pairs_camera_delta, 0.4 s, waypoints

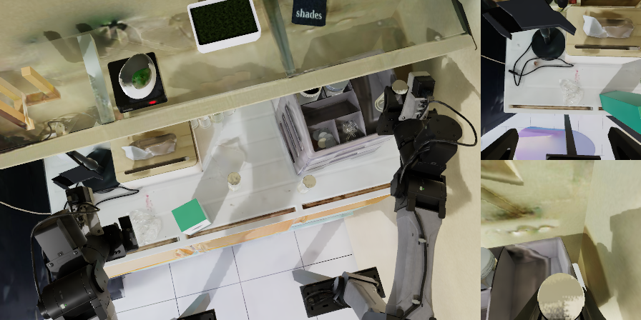R 325 -143 866, -4 -84 54, 100 -5 1, 31. L -272 138 826, -12 -22 97, 96 -26 6, 92. Camera 1096, 0 -22 -98

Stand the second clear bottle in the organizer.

R: position x=+0 y=+0 z=+0 rotation rx=+0.0 ry=-0.1 rz=+0.1 grip=-9 | L: position x=+0 y=+0 z=+0
